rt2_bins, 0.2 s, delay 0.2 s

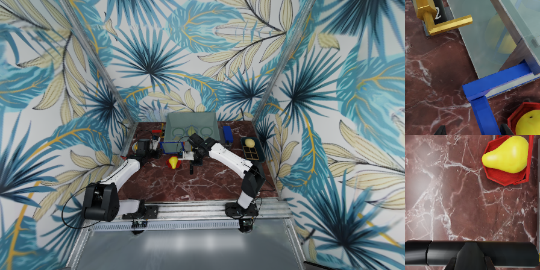R 244 -1 178, 3 39 -92, 100 2 4, 24. L 366 237 127, 67 -23 -71, -32 -95 1, 48. Camera -105 -34 923, 60 -4 -80, -3 -100 3

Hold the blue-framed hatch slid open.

0 145 132 127 124 126 106 255 128 128 128 128 128 128 127
